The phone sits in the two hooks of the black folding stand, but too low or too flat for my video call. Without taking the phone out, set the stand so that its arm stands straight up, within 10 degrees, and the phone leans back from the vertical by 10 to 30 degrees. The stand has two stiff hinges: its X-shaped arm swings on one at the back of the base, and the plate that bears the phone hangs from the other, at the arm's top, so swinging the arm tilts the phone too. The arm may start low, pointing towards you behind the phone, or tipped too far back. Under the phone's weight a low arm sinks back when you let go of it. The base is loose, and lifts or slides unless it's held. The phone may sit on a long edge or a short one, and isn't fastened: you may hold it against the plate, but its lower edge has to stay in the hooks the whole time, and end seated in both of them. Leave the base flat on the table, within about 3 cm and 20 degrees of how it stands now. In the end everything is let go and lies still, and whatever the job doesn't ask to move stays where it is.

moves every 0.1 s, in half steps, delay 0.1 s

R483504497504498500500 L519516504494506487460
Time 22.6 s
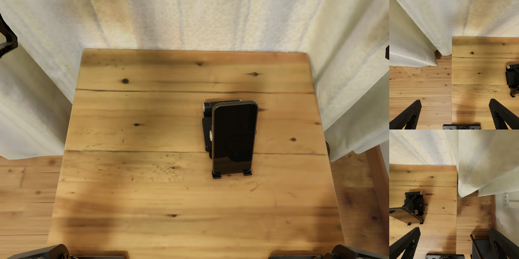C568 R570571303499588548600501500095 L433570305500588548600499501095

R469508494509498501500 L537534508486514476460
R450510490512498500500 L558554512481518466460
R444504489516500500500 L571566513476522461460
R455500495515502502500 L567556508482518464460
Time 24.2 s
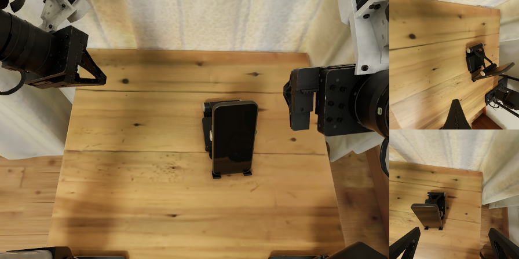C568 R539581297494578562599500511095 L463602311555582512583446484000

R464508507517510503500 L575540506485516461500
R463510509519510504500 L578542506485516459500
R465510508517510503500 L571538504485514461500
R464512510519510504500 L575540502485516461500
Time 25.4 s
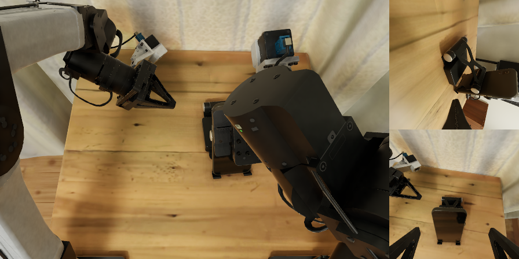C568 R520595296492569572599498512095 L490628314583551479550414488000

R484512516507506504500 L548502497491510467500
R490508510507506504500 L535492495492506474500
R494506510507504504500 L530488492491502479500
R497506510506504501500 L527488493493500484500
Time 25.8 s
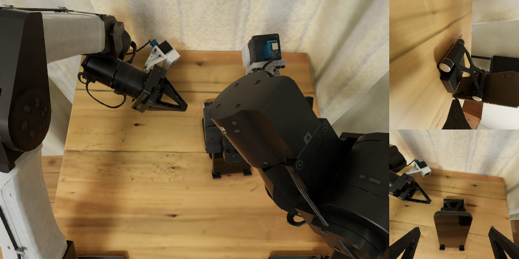C568 R518598298492568573599499511095 L496632314587542474540409487000

R497506510504504500500 L527492493494500487500
R498506511504504500500 L528500491492500491500
R498508511504504500500 L527502490489498491500
R501510510 L526506487486498492500
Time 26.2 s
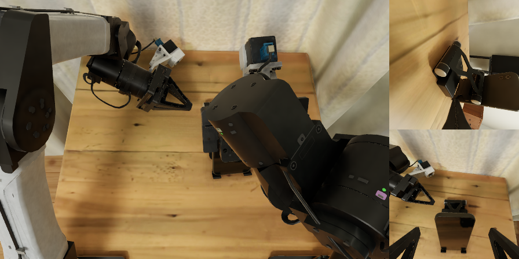C568 R517599299492567573599500511095 L498632315588541474538409485000

R501506510 L521504487486498492500
R502502508 L516500488489498491500
R501500505 L513498489487498490500
R502500504 L511496488486498492500
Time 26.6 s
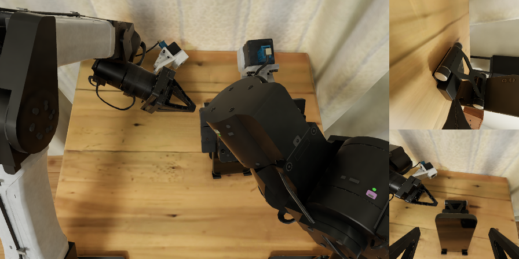C568 R517600299491567574599500511095 L500633315588541474538409485000

R502500504 L511494488486498492500
R504500505 L510494487486498492500
R504500505 L509496489488500493500
R504500505 L506498490491500495500
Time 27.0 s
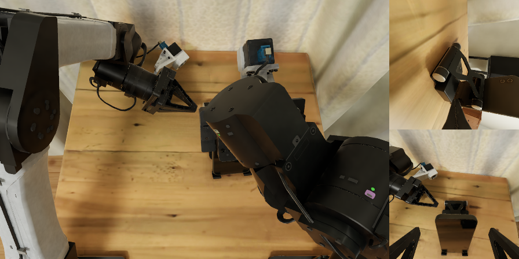C568 R517600299492567574599500511095 L501633314589538474536408487000

R502500501 L502498492494500499500
L499496497
L499496497
hold
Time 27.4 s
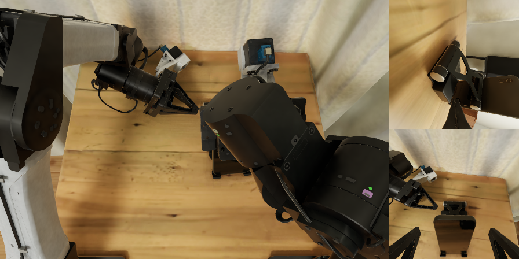C568 R517600300493566575600499510095 L501633313589536473534407490000

hold
hold
R502518501 L514498496
R503530502 L525498493
R503536502 L534496494
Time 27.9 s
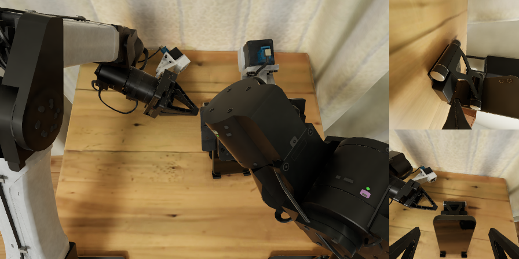C568 R517602300493566575600499510095 L502634312589536472535407493000

R499522502 L529488503508500498500
R495512504 L521486512511498497500
R493508505 L514488515514496496500
R494510503 L512494511511498497500
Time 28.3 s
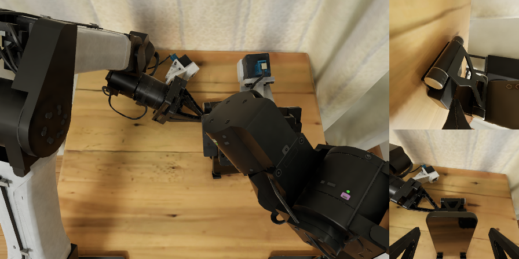C568 R518607299494567574600498509095 L506635310589536470536407494000

R495512501 L513496510511498497500
R495514501 L514496512512500495500
R495514501 L515498511511500497500
R495508501 L512494511511500497500
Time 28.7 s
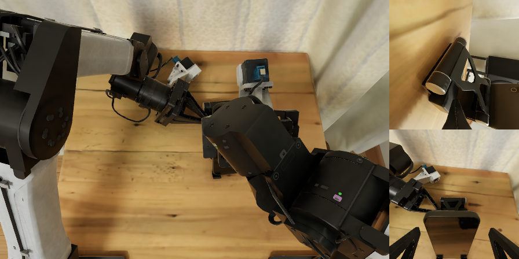C568 R518610299494566575600499509095 L507636310589536471536407494000

R495502501 L507494511509498496500
R495500501 L503492511508498498500
R495498501 L503490511508498498500
L502488513509500496500
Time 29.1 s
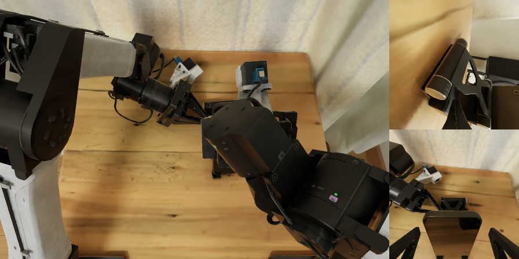C568 R518610300494566575600499509095 L508637309589536471536407494000

L502488513511500497500
L501488510508500498500
L501488510508500498500
L500490507508500498500
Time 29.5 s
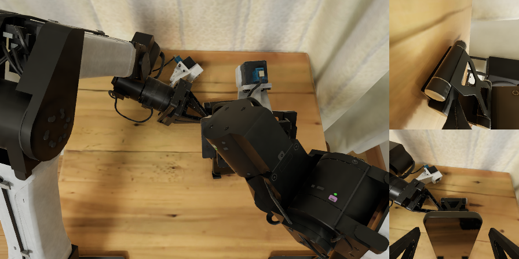C568 R518610300494566575600499509095 L508637310589536472535407492000

L500492504
L500498504
L499500502
hold
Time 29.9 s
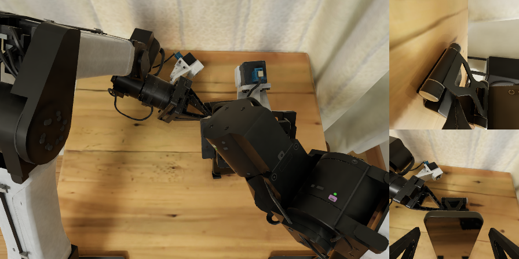C568 R518611300493566575600499510095 L509635311589536473535407490000

hold
R500504500
R500510500
R500522500
R503536499
R503542499
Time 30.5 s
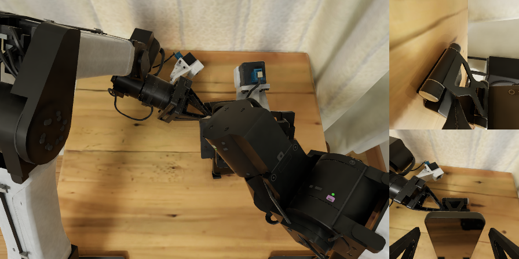C568 R517612300493566575600500510095 L509635311589536473534407489000

R500538500
R499528502
R497518501
R500514500
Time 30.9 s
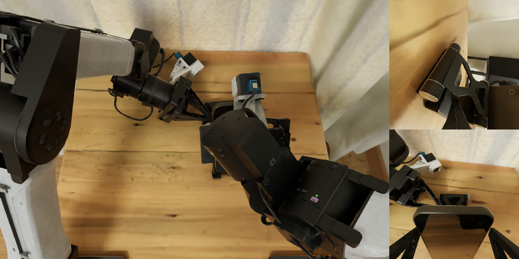C568 R518618300493567574600499510095 L509635311589536473534407489000

R500516500
R501522498
R501524498
R501522498
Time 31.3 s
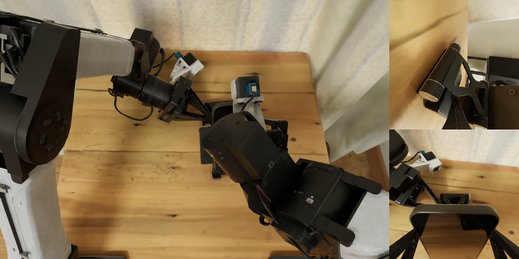C568 R517620300493566575600500510095 L509635311589536473534407489000

R501514498
R501508498
R501506498
R501506498
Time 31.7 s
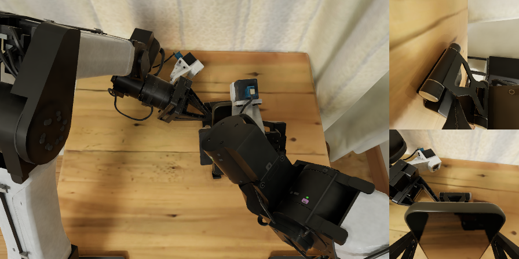C568 R517621300493566575600500510095 L509635311589536473534407489000

R504508498
R504506498
R504504498
hold
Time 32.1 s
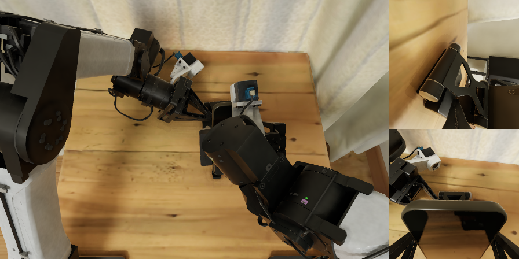C568 R518622300493566575600500510095 L509635311589536473534407489000

hold
R500510500 L499510495
R500518500 L496520491
R500526500 L493528489499500506500
R499526502 L490536490497500510500
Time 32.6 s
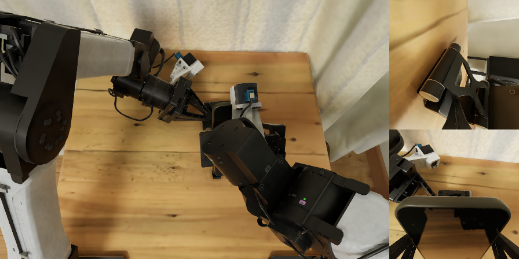C568 R518624299493567574600499510095 L509636311589536473534407489000

R496518502 L484552488498502520500
R495510504 L477568487498502527500
R495506504 L474574485498502531500
R497502505 L477564487498502527500
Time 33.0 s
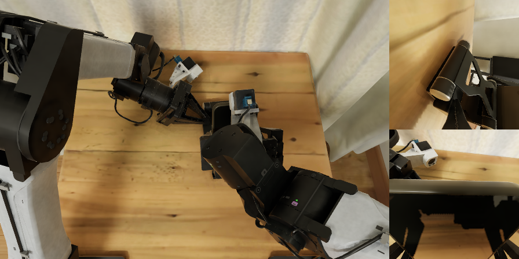C568 R518628299493567574600499510095 L508638310588539473537408489000

R498502503 L474572485498502531500
L471580483499502534500
L469586482499502538500
L465592480499502541500
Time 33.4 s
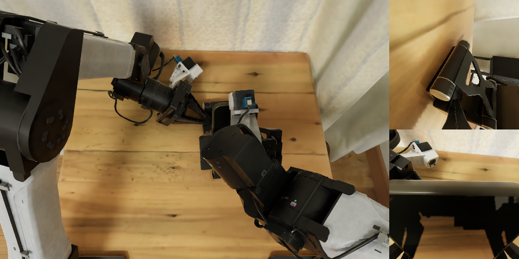C568 R518628299493566575600500510095 L508638310588539473537408489000

L463596481498502543500
L459602479496502546500
L457608478497502549500
L456610477498502552500
R500500500500500500460 L456610477498502552500
R500500500500500500460 L455610478496502551500
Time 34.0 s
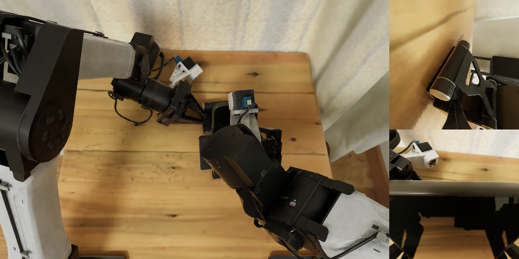C568 R518628300493566575600500510091 L508638310588539473537408489000

R498500499500500500460 L455610478496502551500
R497500498500500500460 L455610478496502551500
R498500499500500500460 L456610477496502551500
L455610478498502552500
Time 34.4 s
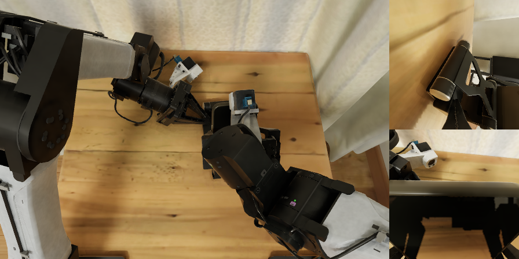C568 R518628300493566575600499509087 L508638310588539473537408489000

L455610478496502551500
L455610478496502551500
L456610477496502551500
L456610477496502551500
L456610477496502551500
L455610478496502551500
L455610478496502551500
R495478516507502504490 L457610475496502551500
R490454529513504510490 L456610472493504552500
R485432542518506513490 L455612470493504552500
R480412555524508518490 L456612468492504551500
R477388572532510521490 L455612465491504552500
R475364587541512526490 L457612459488506553500
R476368581542512527490 L455612458486506552500
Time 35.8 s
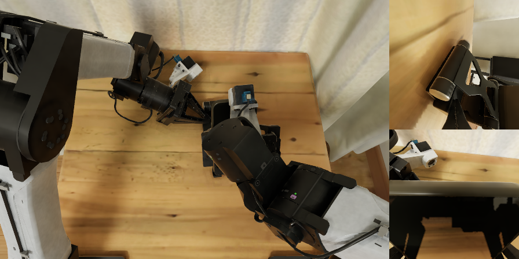C568 R518627301493568573599499510087 L508638311588539473537408488000

R476374574542514527490 L456612456486506552500
R477374572543514529490 L457614454486506552500
R477376579540514527490 L457614454486506552500
R478376578540514527490 L457614454485506554500
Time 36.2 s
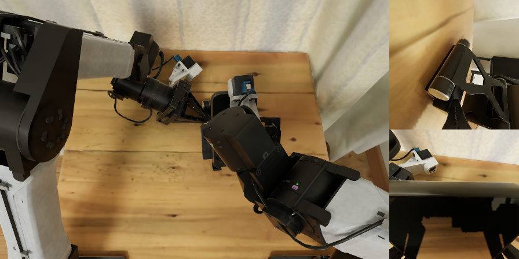C568 R518624304493567574599499510087 L508638311588539473537408488000

R479382580535512523490 L457614454486506552500
R480394579530510520490 L458614453486506552500
R483402582527508518490 L457614454486506552500
R483412582523508516490 L457614454486506552500
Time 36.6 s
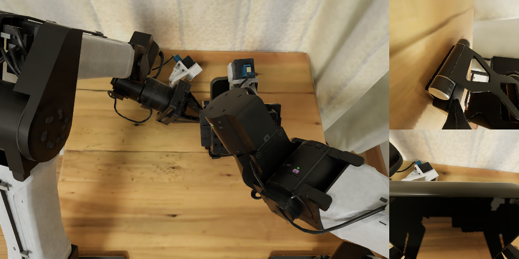C568 R517620309494566575600499509087 L508638311588539474537408488000

R486424577520506514490 L458614453486506552500
R487436575516504512490 L458614453486506552500
R489444572515504511490 L458614453486506552500
R488454569513504510490 L458614453486506552500
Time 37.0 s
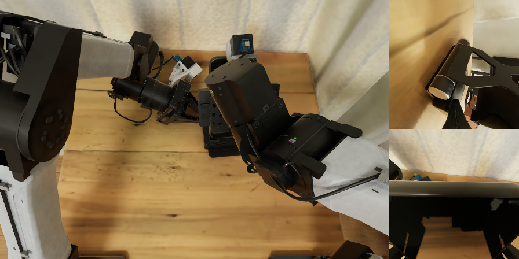C568 R516616316494566575600499509087 L508638311588539474537408488000

R489460563511502509490 L457614454486506552500
R490466554512502507490 L458614453486506552500
R492472537510502506490 L458612457486506552500
R493478524509500505490 L457612459489506551500
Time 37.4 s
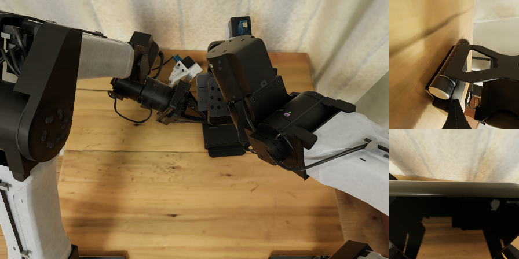C568 R516615322494566574600499509087 L508638311588539474537408488000

R494484515504500505490 L456612463491504552500
R494488510 L457612466492504551500
R494492506501498503490 L456612468493504552500
R494494506 L455610470493504552500
R496494507 L455612470493504552500
R494494506 L455610470493504552500
R494494506 L455610470493504552500
R494494506 L457612471493504552500
R494494506 L455612470493504552500
R494494506 L457610471493504552500
R494494506 L455610470493504552500
R494494506 L455612470493504552500
R497496505503500502490 L466582476496502539500
R501498505504502500490 L475554483497502529500
R501500505 L478548485497502526500
R501500505509502501490 L486520492498500515500
R501500505511502502490 L496492500500500504500
R501500505511502502490 L499486502501500503500
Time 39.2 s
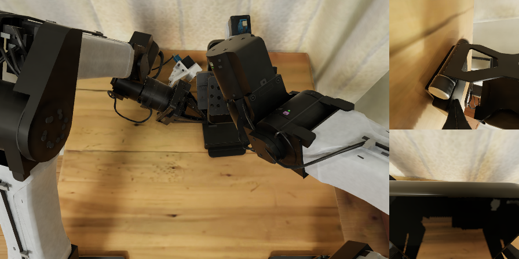C568 R516615323494565575600500509087 L508638311588539473537408488000

R503500502513502501490 L475474507
R504500500513502501490 L457462514
R505500499513502501490 L448456518
R505500496512500500490 L445460515
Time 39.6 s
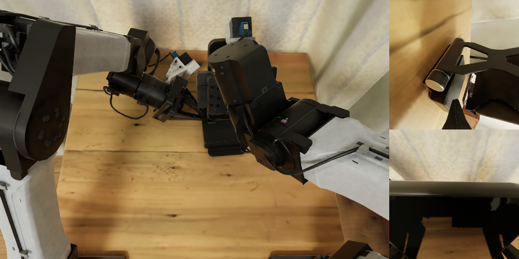C568 R516615324494561579600500508087 L505635312588539474537408489000

R506500494509500501490 L453470501
R506502494507500500490 L463478492500504504500
R506502494 L471486490499506506500
R506502494505502499490 L474490492499504506500
